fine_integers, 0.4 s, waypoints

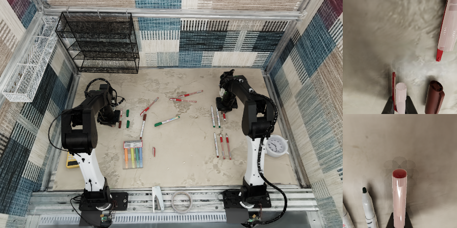R 439 -265 13, -3 0 -100, 0 -100 0, 7. L 366 314 17, -2 0 -100, -1 -100 0, 12. Camera -142 30 980, 51 -2 -86, -2 -100 1
43874,-26480,1316,31409,-21,-446,723,36617,31356,1742,31378,-221,-249,1243

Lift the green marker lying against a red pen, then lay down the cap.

43927,-26472,1540,31371,-143,-570,2396,36635,31356,1754,31402,-197,-303,2796
